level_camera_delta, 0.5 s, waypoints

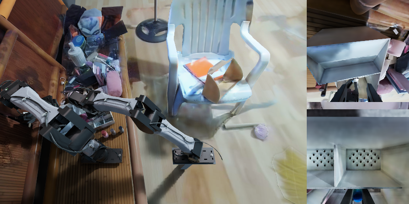R -298 794 401, -16 92 36, 91 -1 42, 14. L -439 671 329, 4 97 25, -40 -21 89, 31. Camera 856, 0 87 50, 100 0 0

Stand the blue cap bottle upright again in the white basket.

R501502499500500500520 L499499501500500501501
